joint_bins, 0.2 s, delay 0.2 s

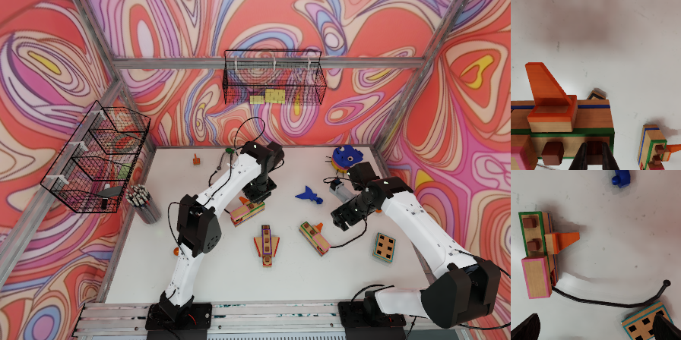R joints 13 78 69 -69 0 -18, 264 -245 166, 22 5 -97, 51 -86 7, 91. L joints -38 124 126 -90 0 -70, 332 49 163, 2 -1 -100, 54 -84 2, 13. Camera -116 69 891, 63 -1 -78, -1 -100 0

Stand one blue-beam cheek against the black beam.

128 128 128 128 128 128 252 125 129 131 127 128 156 0
